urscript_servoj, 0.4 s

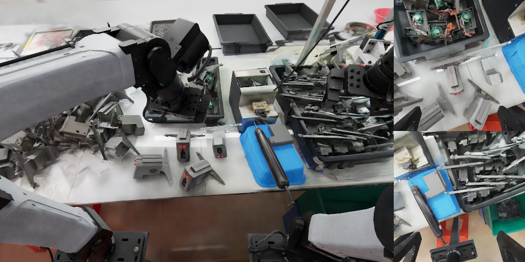R joints -22 77 88 -85 -2 -8, 242 -324 265, 28 -8 -96, -26 -97 0, 94. L joints -39 83 75 -57 -11 -21, 284 39 205, 44 -12 -89, -27 -96 -1, 94. Camera -73 -6 569, 63 2 -78, 2 -100 -1
servoj([-0.3922, 1.3399, 1.5372, -1.4751, -0.0330, -0.1317]) # right
rq_move(1) # right
servoj([-0.6805, 1.4496, 1.3138, -1.0016, -0.1848, -0.3723]) # left
rq_move(2) # left

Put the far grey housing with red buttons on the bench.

rq_move(0) # right
servoj([-0.6805, 1.4442, 1.3147, -1.0016, -0.1843, -0.3722]) # left
rq_move(0) # left
